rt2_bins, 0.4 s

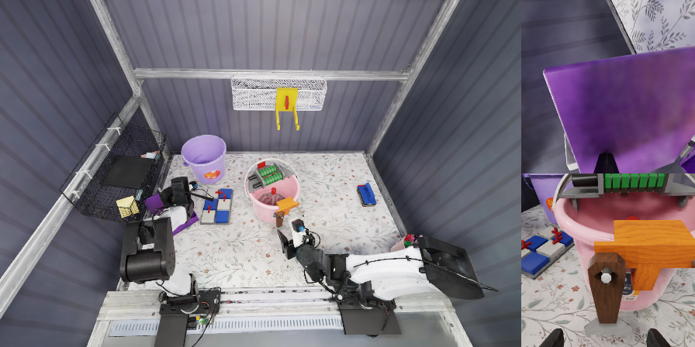R 199 -37 155, 88 39 -28, 41 -91 0, 58. L 372 455 133, 54 71 -45, -37 -28 -89, 0. Camera -141 71 878, 64 -2 -76, -2 -100 1

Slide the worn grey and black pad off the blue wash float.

0 125 103 134 123 149 124 29 117 118 135 128 128 128 255
